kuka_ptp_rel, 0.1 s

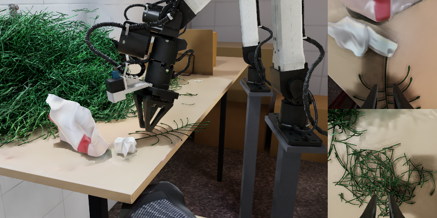R joints -7 99 69 -48 -2 -12, 352 -272 130, 22 0 -98, 8 -100 1, 19. L joints 5 98 57 -34 -9 -29, 337 285 87, 23 17 -96, 57 -82 -1, 22. Camera 247 984 337, 7 -95 -29, -100 -7 0

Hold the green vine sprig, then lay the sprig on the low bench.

R: PTP_REL {A1 0.84, A2 -1.23, A3 -0.78, A4 -0.82, A5 -0.66, A6 -3.01}
R: GRIP(18.7)
L: PTP_REL {A1 -0.02, A2 0.24, A3 -0.18, A4 0.45, A5 -0.01, A6 -0.03}
L: GRIP(21.3)
